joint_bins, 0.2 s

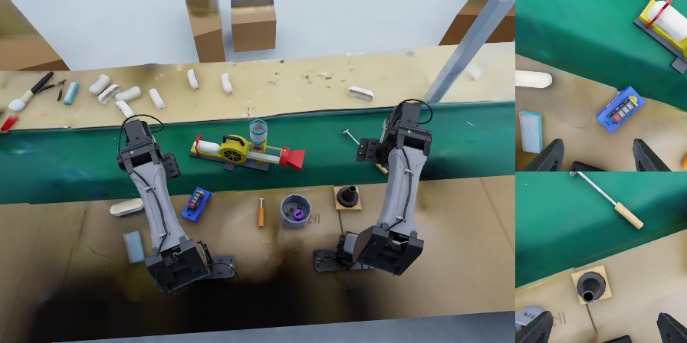R joints -22 70 79 -77 0 -2, 236 -321 233, 34 -13 -93, -35 -94 1, 92. L joints 20 69 78 -77 1 1, 232 318 227, 33 12 -94, 34 -94 -1, 60. Camera -193 49 982, 48 -1 -88, -6 -100 -2

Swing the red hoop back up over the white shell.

128 128 128 128 128 128 254 128 128 128 128 128 128 167
